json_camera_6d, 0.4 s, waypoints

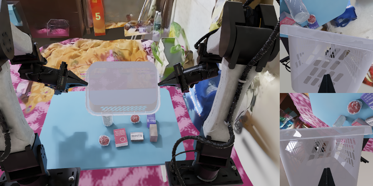R 79 -33 722, -91 27 31, 20 95 -22, 0. L -197 -32 696, 88 21 42, 6 -94 34, 0. Camera 666, 4 -74 -67
{"right": {"position": [0.079, -0.033, 0.722], "rotation": [0.349, 0.139, 0.927, 0.204, 0.954, -0.220], "gripper": 0.000}, "left": {"position": [-0.197, -0.032, 0.696], "rotation": [-0.468, 0.280, 0.838, 0.056, -0.937, 0.345], "gripper": 0.000}}

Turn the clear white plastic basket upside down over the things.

{"right": {"position": [0.079, -0.008, 0.677], "rotation": [0.329, 0.741, 0.585, -0.077, 0.639, -0.765], "gripper": 0.000}, "left": {"position": [-0.165, -0.008, 0.658], "rotation": [-0.374, 0.789, 0.488, -0.149, -0.570, 0.808], "gripper": 0.000}}
